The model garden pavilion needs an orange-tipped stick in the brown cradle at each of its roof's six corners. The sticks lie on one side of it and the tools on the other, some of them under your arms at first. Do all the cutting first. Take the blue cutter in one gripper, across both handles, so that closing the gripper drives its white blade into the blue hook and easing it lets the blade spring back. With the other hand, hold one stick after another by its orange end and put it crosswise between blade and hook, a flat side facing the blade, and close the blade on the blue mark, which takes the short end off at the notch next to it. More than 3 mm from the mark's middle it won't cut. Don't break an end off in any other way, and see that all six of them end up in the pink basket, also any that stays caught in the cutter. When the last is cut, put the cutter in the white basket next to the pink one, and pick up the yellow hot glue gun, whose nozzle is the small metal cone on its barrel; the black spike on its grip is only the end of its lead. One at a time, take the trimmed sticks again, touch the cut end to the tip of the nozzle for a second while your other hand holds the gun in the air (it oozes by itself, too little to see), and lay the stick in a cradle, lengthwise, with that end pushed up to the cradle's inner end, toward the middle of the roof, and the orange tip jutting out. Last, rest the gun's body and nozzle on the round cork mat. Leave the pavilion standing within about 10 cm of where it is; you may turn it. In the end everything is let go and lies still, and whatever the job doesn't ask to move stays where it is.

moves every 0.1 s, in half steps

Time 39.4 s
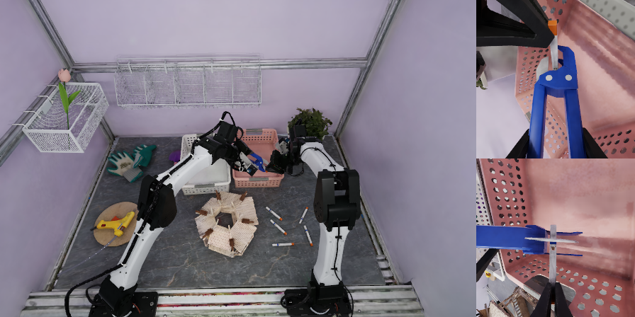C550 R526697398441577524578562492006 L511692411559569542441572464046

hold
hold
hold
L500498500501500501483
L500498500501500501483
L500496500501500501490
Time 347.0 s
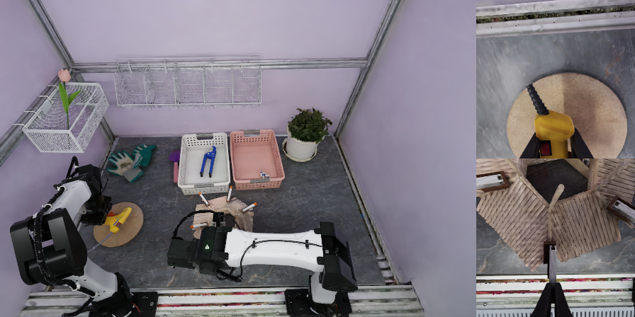C550 R484686310501594535600499499006 L371705350474596502505500600029

R494512506
R494512503
R492510500
R492510500
R492510500
R492510500
R492510500
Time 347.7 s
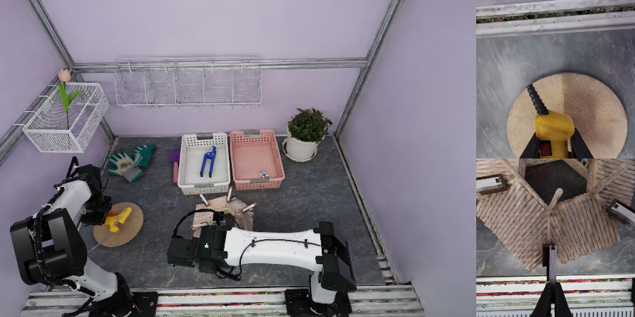C550 R484687311502594535600498499006 L371705350474596502505500600029

R493510499
R492510500
R492510500
R497494500499500504495
R501478499501500510495
R499472496501500516495
R497468491503500520495
R494476491503500517495
R493486493501500513495
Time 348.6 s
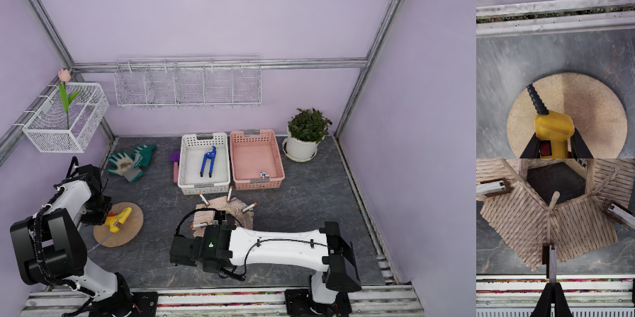C550 R484685311499594535600502499006 L371705350474596502505500600029

R493498496501500507495
R493500496
R494496494
R493494496
R496494496
R496494496
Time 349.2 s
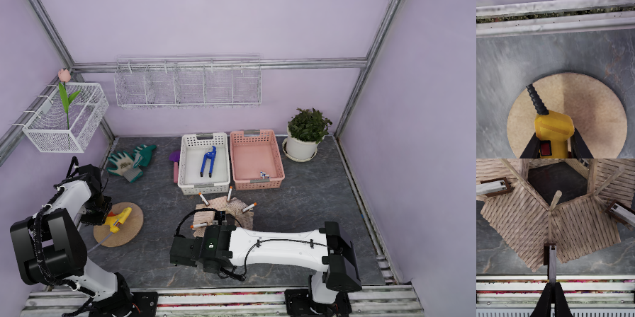C550 R484686311498594535600502499006 L371705350474596502505500600029

R496494496
R496492496
R496492496
R497492497
R499492499
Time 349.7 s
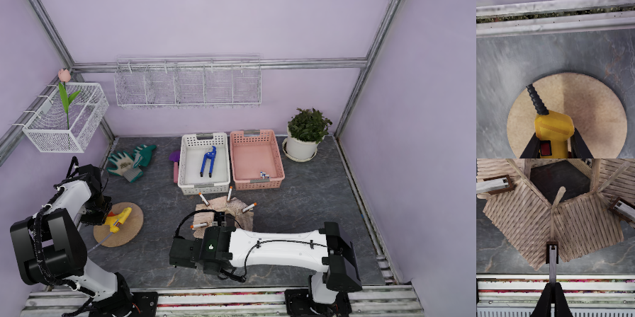C550 R483686310497594535600503499006 L371705350474596502505500600029

R500494500
R501494501
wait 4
R500506500500500497495
R500508500
R499514501500500494495
R499518501499500493495
R497520500499500493495
R497524500499500490495
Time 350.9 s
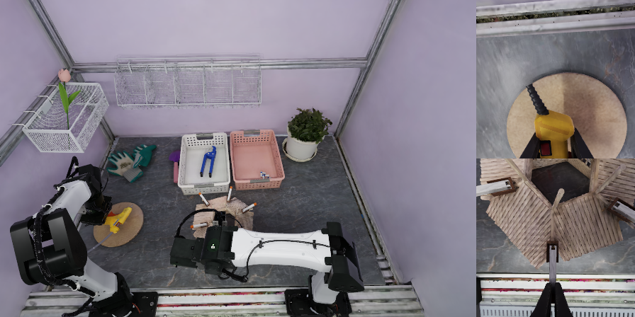C550 R483685310496593535600504499006 L371705350474596502505499600029

R497524500499500490495
R497522500499500490495
R499518501499500493495
R500514503
R499514504
R499514504
R499514504
R499514504
R499514504
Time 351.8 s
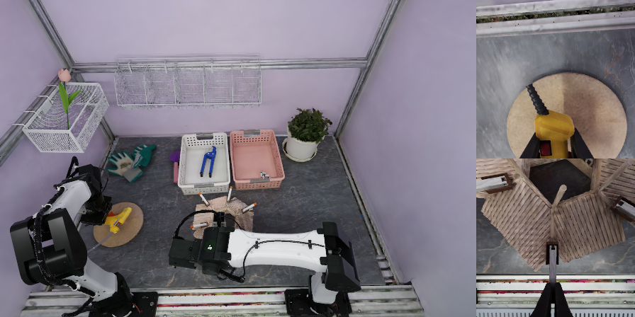C550 R483687310499594535600502499006 L371705350474596502505499600029

R499512504
R499508501
hold
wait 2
R500500500500500500523
R500500500500500500523
